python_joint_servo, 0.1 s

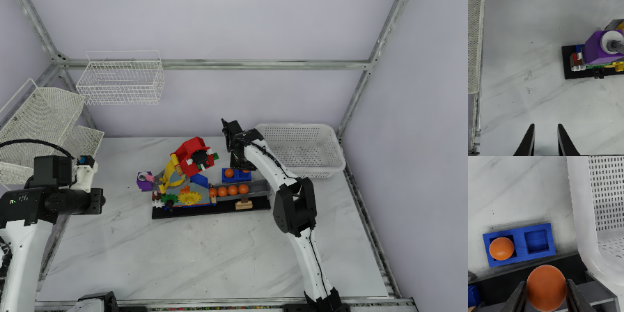R joints 27 136 131 -69 17 32, 489 -109 114, 36 -13 -92, -13 -99 9, 39. L joints 7 63 79 -75 4 5, 249 324 267, 52 -1 -85, 0 -100 1, 21. Camera -120 -41 891, 65 -2 -76, -2 -100 1
right.servo_j([0.473, 2.367, 2.285, -1.213, 0.288, 0.551])
right.gripper.move(0.039)
left.servo_j([0.117, 1.107, 1.383, -1.301, 0.063, 0.092])
left.gripper.move(0.021)

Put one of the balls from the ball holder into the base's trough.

right.servo_j([0.442, 2.210, 2.177, -1.248, 0.182, 0.428])
right.gripper.move(0.036)
